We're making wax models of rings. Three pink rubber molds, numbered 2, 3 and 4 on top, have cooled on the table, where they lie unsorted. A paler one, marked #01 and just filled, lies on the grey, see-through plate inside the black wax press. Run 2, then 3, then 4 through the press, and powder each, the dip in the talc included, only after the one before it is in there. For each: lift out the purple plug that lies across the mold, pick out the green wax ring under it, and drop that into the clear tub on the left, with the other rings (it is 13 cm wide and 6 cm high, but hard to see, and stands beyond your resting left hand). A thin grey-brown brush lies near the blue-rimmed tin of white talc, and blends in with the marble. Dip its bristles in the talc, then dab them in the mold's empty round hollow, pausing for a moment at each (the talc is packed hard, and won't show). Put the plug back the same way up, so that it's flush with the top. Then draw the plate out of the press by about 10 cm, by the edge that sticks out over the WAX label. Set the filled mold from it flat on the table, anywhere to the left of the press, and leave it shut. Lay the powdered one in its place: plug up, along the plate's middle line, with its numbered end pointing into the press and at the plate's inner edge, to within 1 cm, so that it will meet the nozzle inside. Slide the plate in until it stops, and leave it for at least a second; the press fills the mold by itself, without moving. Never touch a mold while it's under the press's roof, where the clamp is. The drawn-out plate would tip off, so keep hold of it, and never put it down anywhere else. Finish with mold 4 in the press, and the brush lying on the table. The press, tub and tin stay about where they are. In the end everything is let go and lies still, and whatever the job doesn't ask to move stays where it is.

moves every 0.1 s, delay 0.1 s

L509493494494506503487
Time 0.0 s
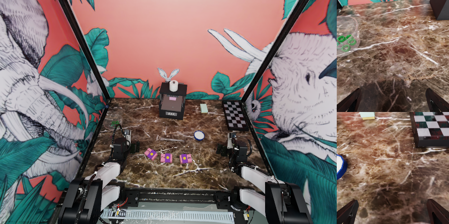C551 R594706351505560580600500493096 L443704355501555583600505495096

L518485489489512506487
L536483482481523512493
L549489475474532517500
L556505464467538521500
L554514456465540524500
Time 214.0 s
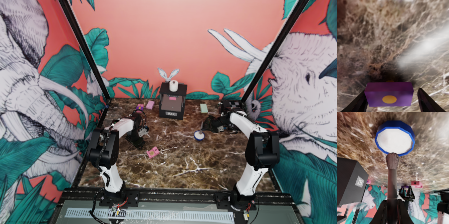C551 R556690369437577513497514401013 L451716351499600496579498439073

R498521501 L501496508504500499500
R498522500 L501496507503500499500
R498523499 L501496507503500499500
R498521499 L501496507503500499500
R498519499 L501496507503500499500
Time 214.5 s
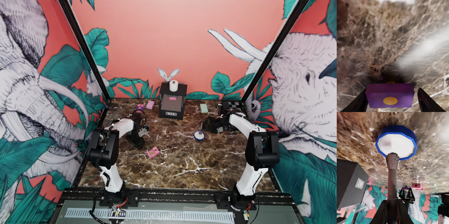C551 R556693370437577515497517401013 L451716351499600496579499439073

R498517499 L501496507503500499500
R498518498497500500490 L501496507503500499500
R498518497496500499490 L501496507503500499500
R498518497496500499490 L501496506503500499500
R498516497497500500490 L501496506
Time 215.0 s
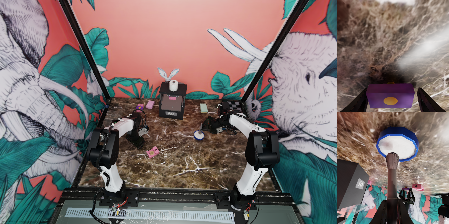C551 R556694370438577515497517402013 L451716352499600497579499439073

R497515497497499500490 L500496504
R497515497497499500490 L500496504
R497514497497499500490 L500496504
R497514497497499500490 L501496503
R497514497497499500490 L501496503
R497514497497499500490 L501496504
R497514497497499500490 L501496503
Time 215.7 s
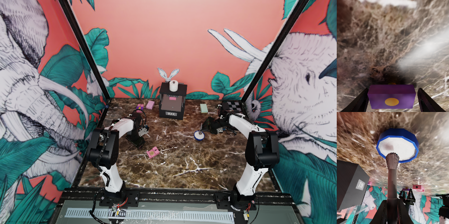C551 R556694370438577516496517402013 L451716352499600497579499439073

R498513497496499500490 L501496503
R498510498497499500490 L501496503
R499505499 L501496503
R499502499 L501496503
R499502499 L501496503
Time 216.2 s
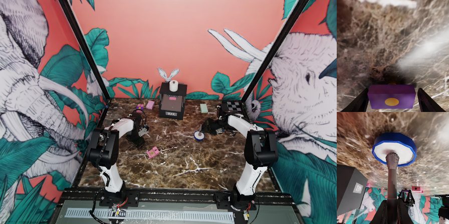C551 R555697370438577514497515401013 L451716352499600498579499439073

R499502499 L501497503
R499502499 L501497502
R499502499 L500497502
R499502499 L500498501
R499502499 L500498501
R500502499 L500498500
R500502499 L500498500
R499502499 L500498500
R499502499 L500498500
R500502499 L501498500
R500502499 L500498500
R499502499
R500502499
R500502499
R500478497500500500490
R500455494502500500490
R487441490503496503490
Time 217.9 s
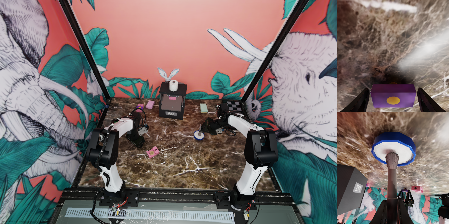C551 R555696369438577513497514401013 L451715353500600499579500439073

R475434486505492505490
R453451477504486506490
R437472470501481507490
R428484464500478507490
R427485464500478507490
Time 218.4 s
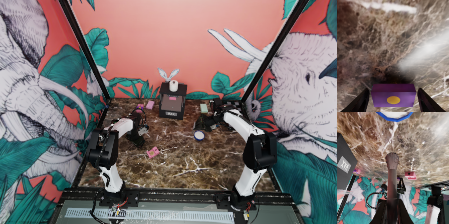C551 R539682363433575504514517402013 L451715353500600499579500439073

R430485466500478507490
R432485465499478506490
R433485465499478506490
R433485464498478507490
R433485465498478507490
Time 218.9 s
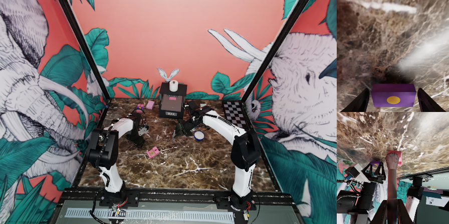C551 R508681349432571481544518412013 L451715353500600499579500439073

R433485466498477507490
R442491471499480506490
R451497474499483506490
R474510483498489504490
R489518492498494503490
